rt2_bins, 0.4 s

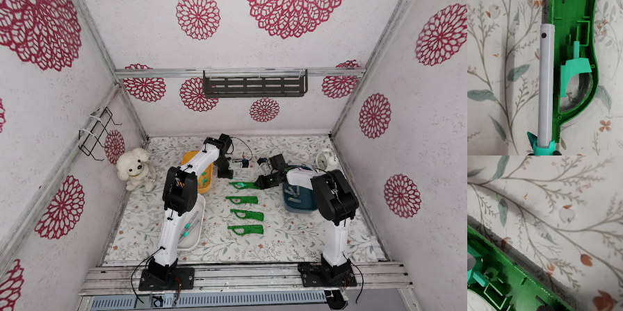R 404 -68 15, 25 60 -76, 42 -77 -47, 0. L 424 62 58, 1 -30 -95, -100 0 -1, 11. Camera -121 56 880, 64 -1 -77, -2 -100 0

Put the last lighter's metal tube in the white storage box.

0 128 128 128 128 128 128 255 129 127 136 128 128 128 255
